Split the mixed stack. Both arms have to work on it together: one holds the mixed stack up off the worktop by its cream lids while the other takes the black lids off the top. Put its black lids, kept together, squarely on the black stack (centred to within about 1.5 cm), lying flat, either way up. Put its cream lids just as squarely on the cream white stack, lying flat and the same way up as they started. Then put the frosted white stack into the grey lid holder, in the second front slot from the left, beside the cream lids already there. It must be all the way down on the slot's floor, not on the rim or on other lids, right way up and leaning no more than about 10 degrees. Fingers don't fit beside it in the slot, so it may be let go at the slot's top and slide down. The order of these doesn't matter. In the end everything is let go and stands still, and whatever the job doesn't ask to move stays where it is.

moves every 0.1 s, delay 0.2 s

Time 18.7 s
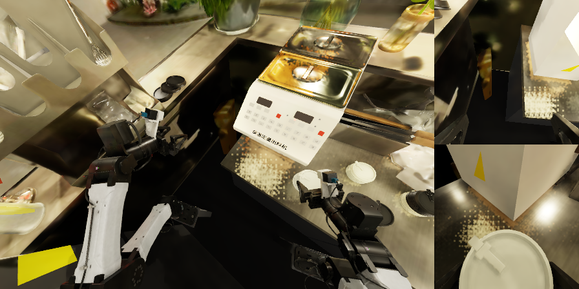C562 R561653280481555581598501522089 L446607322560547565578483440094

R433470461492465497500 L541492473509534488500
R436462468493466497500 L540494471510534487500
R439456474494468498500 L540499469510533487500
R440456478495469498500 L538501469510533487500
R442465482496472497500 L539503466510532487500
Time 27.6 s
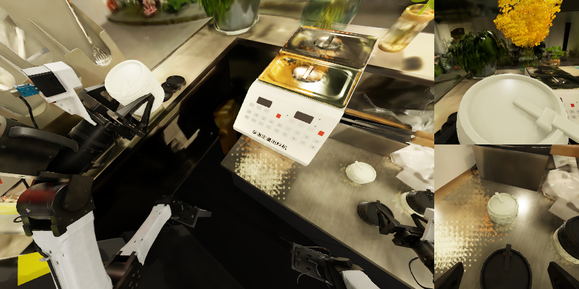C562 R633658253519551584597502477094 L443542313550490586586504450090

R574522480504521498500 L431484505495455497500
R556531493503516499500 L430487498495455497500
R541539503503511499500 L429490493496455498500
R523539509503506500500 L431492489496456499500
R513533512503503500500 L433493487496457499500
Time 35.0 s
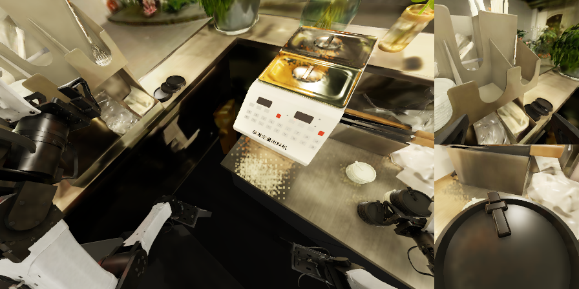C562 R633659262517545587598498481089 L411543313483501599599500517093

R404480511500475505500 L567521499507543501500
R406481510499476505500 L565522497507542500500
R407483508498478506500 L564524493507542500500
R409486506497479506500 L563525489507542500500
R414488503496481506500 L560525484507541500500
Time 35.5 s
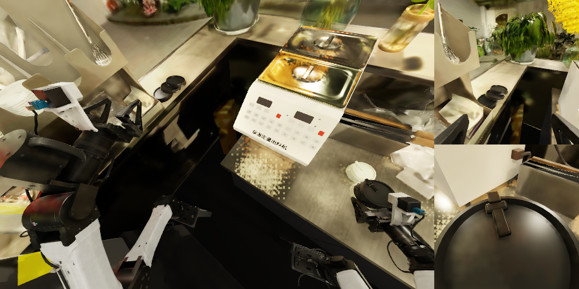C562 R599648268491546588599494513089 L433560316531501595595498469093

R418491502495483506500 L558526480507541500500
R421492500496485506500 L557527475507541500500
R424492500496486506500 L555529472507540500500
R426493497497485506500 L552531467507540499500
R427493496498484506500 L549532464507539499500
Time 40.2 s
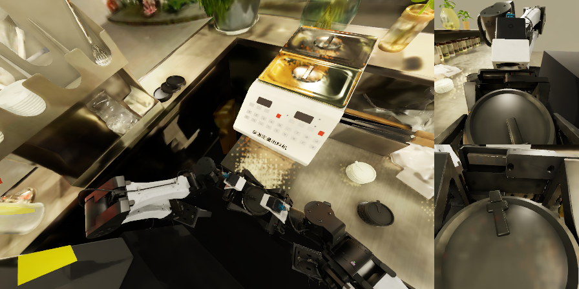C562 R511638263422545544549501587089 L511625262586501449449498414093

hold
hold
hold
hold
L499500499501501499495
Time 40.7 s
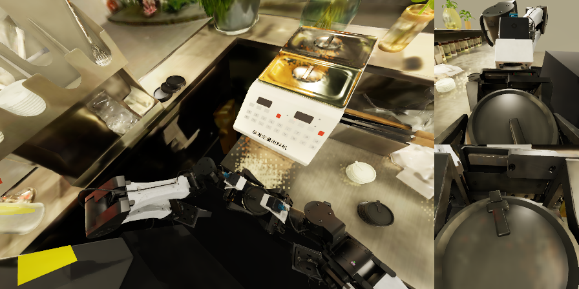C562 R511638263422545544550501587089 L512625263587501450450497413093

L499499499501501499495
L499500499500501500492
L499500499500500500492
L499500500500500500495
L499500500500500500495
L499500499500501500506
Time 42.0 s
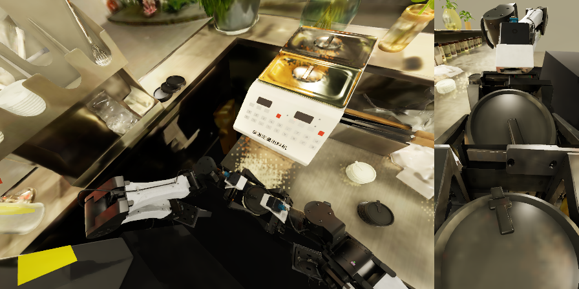C562 R511638263422545544550501587089 L512623263587501450450499413090

R541515502501516498500
R552518512501526496500
R556521519501535495500
R558520523500540496500 L499498499
R558519524499542498500 L499498499
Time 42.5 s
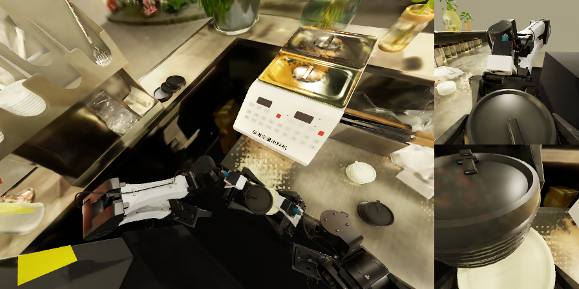C562 R526642265434543562567497574089 L512622263587501450450498413090

R560516524499543499500 L499497499
R559513523500543500500 L500498500
R558510521502542501500
R558507519503542501500
R558503518505542502500
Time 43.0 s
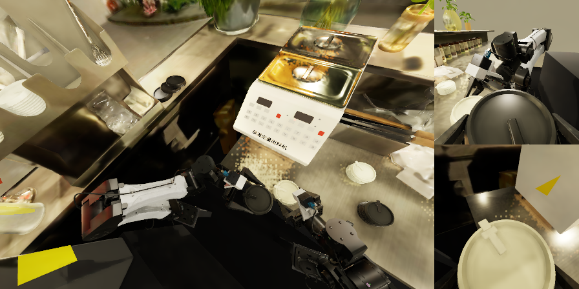C562 R545651272471547584594495535089 L512621263587501450450498413090

R557500517505542502500
R558500515506542502500
R558498512507541502500
R558496510508541502500
R558494507509541501500
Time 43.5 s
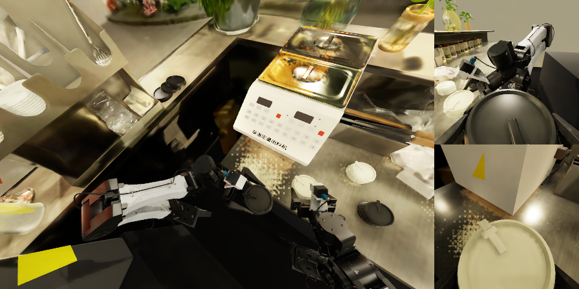C562 R564656277513548587599494488089 L512621263586501450450498414090

R557492506509540501500
R557489504510540500500
R556483504511540500500
R555480506512540500500
R554480506512539500500
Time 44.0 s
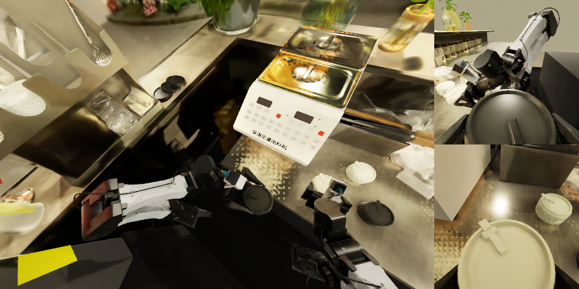C562 R585662277553549570582491444089 L512621263586501450450498414090

R553488507511536500500
R552495507509533501500
R542503510508523501500
R531506513508514500500
R517501511508506499500
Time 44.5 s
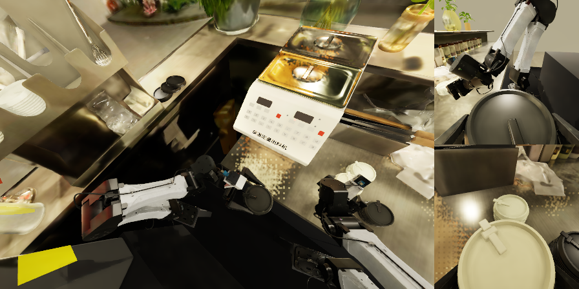C562 R605663279576548543552494415089 L512621263586501450450498414090

R509494510507503499500
R504490508506501499500
R503493505504501499500
R503494504503502499500
R503494503502502498500
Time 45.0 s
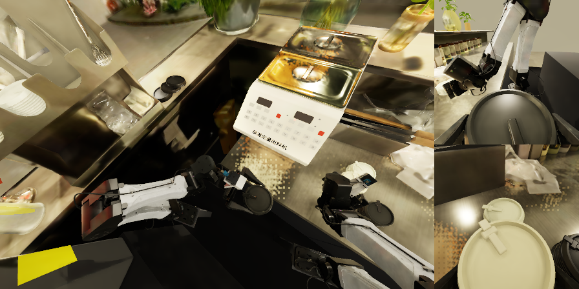C562 R608665281578546542548499412089 L512621263586501450450498414090

R503495502
R503496502
R503497501
R503498500
R502499499
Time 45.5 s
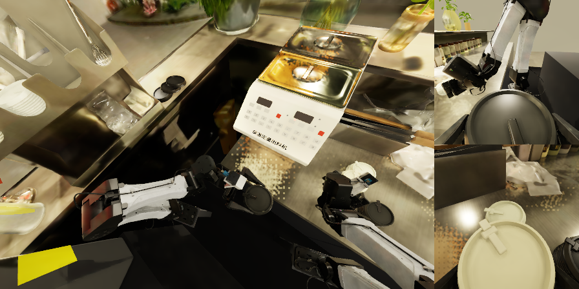C562 R608663282579545543548500412089 L512621263586501450450498414090

hold
hold
hold
hold
R506502509500497502500
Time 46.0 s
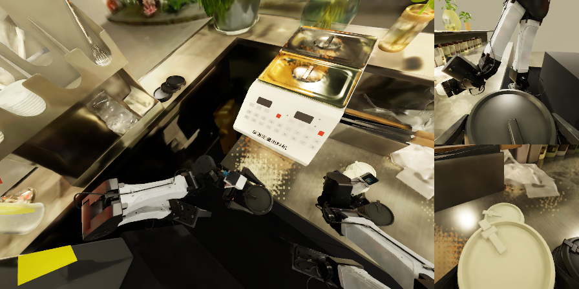C562 R609663282580544542546500411089 L512621263586501450450498414090

R512504517500495504500
R524503524501494504500
R529501529502493503500
R534500531502494501500
R534500532502494500500
R530500526501495499500
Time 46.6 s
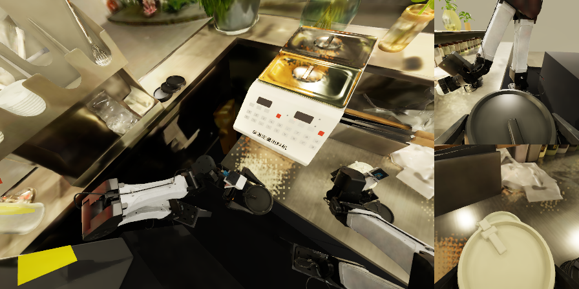C562 R621665287579546540545500411089 L512621263586501450450498414090

R526501520501497498500
R514501513501497498500
R504500510501496499500
R498499507502496500500
R497498506502496501500
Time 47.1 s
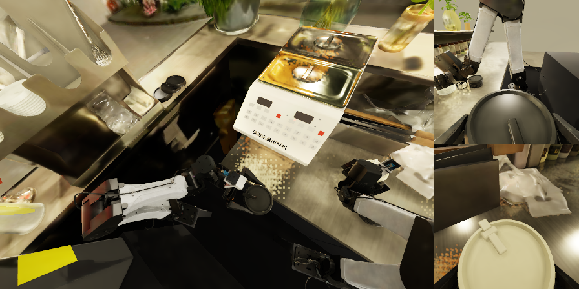C562 R632666293581545539544498410089 L512621263586501450450498414090

R497499505502496501500
R497500505501497501500
R497500504
R498500502
R498500501
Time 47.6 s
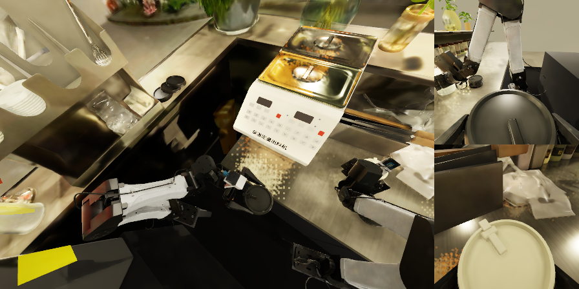C562 R631665294580544541546499411089 L512621263586501450450498414090

hold
hold
hold
R500506500
R500512500
R500517499
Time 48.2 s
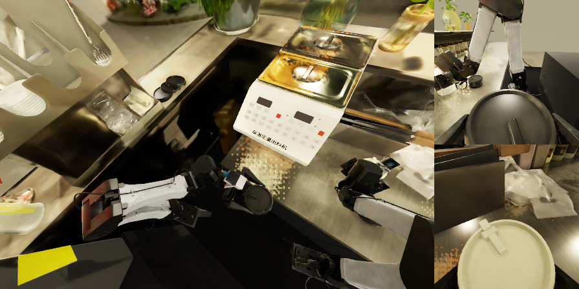C562 R631665295579544542547500411089 L512621263586501450450498414090

R499520498
R498518497
R498516496
R499512496
R499510495
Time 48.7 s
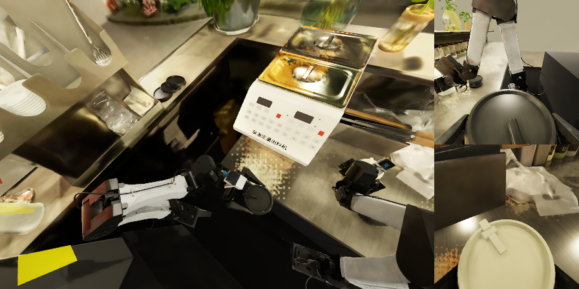C562 R631670295579544542547501411089 L512621263586501450450498414090

R499508496499500501514
R498508495499500501506
R498509495
R497510495
R498509495
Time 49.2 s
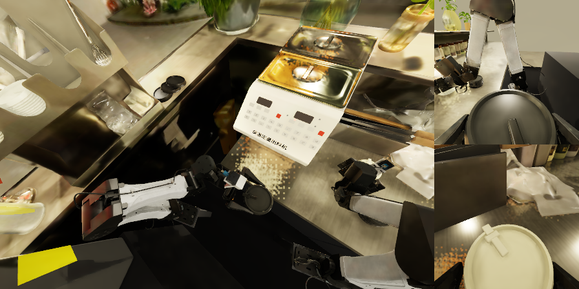C562 R631670296580543543547502412094 L512621263586501450450498414090

R499506497
R498492496499501500500
R496480495499502498500
R482471490499500499500
R470464486500499499500
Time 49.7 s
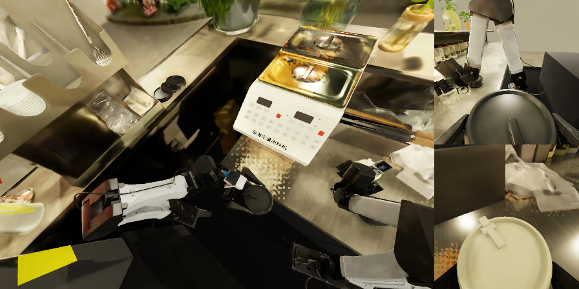C562 R631672294579545542547500412094 L512621263586501450450498414090

R449470489500488502500
R437478492499479504500
R431486494498471504500
R429487497498466503500
R429487498497463501500
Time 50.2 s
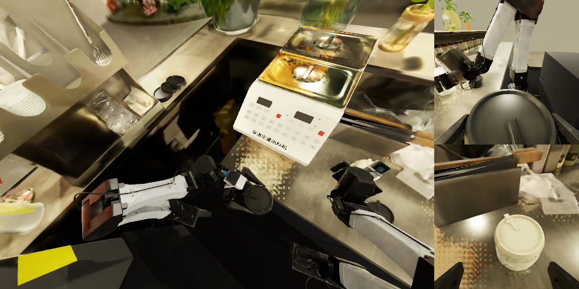C562 R611658292569543558563504422094 L512621263586501450450498414090

R428486498497462500500
R428487495496461500500
R429489491496460499500
R430491485495459499500
R431493480495458499500
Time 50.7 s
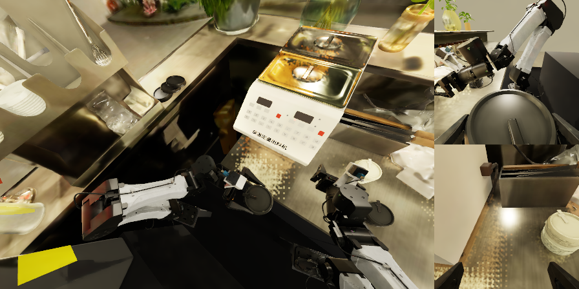C562 R584648291534539585591507460094 L512621263586501450450498414090

R432493475495458499500
R434493470495458499500
R437492465495457499500
R440489462496457499500
R444482460499458499500
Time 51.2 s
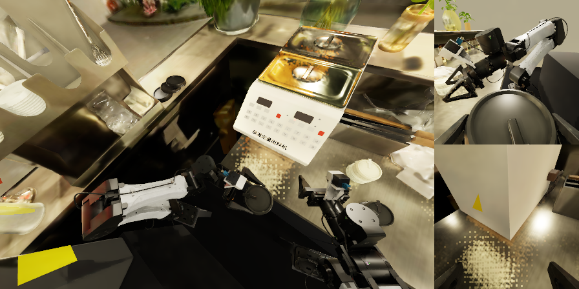C562 R561642282490539592599506508094 L512621263586501450450498414090

R447478458500458500500
R451477456501460500500
R454477455501461499500
R456478457501463498500
R457480459501465497500
